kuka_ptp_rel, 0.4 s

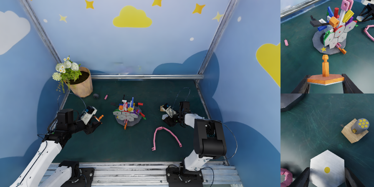R joints -4 94 43 -12 -27 -41, 345 -251 44, 44 43 -79, 70 -72 0, 54. L joints -4 49 34 -27 32 24, 254 197 184, 60 -58 -55, -69 -72 0, 53. Camera -122 -54 889, 63 0 -77, 0 -100 0

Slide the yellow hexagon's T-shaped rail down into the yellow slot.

R: PTP_REL {A1 0.08, A2 -0.01, A3 0.02, A4 0.02, A5 0.04, A6 0.08}
R: GRIP(12.8)
L: GRIP(11.9)
